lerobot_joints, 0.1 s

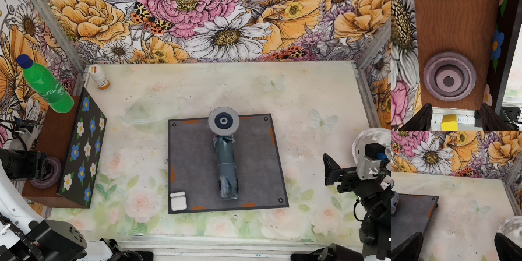R joints -20 33 31 -20 -28 -10, 265 -319 224, 93 15 -34, 16 -99 -1, 93. L joints 45 89 97 -89 7 42, 218 495 235, 19 3 -98, 6 -100 -2, 59. Camera -2 34 910, 44 5 -89, 2 -100 -5
{"right_j1.pos": -20.2, "right_j2.pos": 33.4, "right_j3.pos": 30.7, "right_j4.pos": -19.7, "right_j5.pos": -28.2, "right_j6.pos": -10.1, "right_grip.pos": 100, "left_j1.pos": 45.5, "left_j2.pos": 88.9, "left_j3.pos": 97.1, "left_j4.pos": -89.1, "left_j5.pos": 7.0, "left_j6.pos": 41.6, "left_grip.pos": 63}

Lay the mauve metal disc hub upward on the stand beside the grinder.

{"right_j1.pos": -20.2, "right_j2.pos": 33.4, "right_j3.pos": 30.7, "right_j4.pos": -19.7, "right_j5.pos": -28.2, "right_j6.pos": -10.1, "right_grip.pos": 100, "left_j1.pos": 46.2, "left_j2.pos": 91.5, "left_j3.pos": 96.0, "left_j4.pos": -85.6, "left_j5.pos": 8.7, "left_j6.pos": 43.5, "left_grip.pos": 62}
